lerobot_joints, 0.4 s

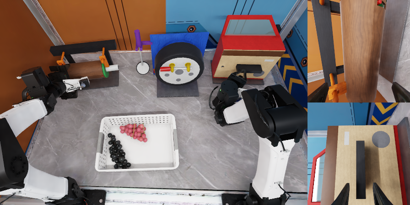R joints 12 125 50 76 50 91, 490 -339 107, 78 -63 -1, 0 1 -100, 38. L joints 18 94 52 11 19 95, 460 393 143, 87 -6 -48, -49 -7 -87, 98. Camera -5 -11 720, 50 7 -86, 3 -100 -6
{"right_j1.pos": 11.8, "right_j2.pos": 125.0, "right_j3.pos": 49.6, "right_j4.pos": 76.0, "right_j5.pos": 50.4, "right_j6.pos": 91.1, "right_grip.pos": 39, "left_j1.pos": 17.7, "left_j2.pos": 94.0, "left_j3.pos": 52.1, "left_j4.pos": 11.4, "left_j5.pos": 18.7, "left_j6.pos": 94.7, "left_grip.pos": 100}

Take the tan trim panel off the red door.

{"right_j1.pos": 10.6, "right_j2.pos": 125.8, "right_j3.pos": 50.9, "right_j4.pos": 75.3, "right_j5.pos": 48.8, "right_j6.pos": 90.5, "right_grip.pos": 39, "left_j1.pos": 17.7, "left_j2.pos": 94.0, "left_j3.pos": 52.1, "left_j4.pos": 11.4, "left_j5.pos": 18.7, "left_j6.pos": 94.7, "left_grip.pos": 100}
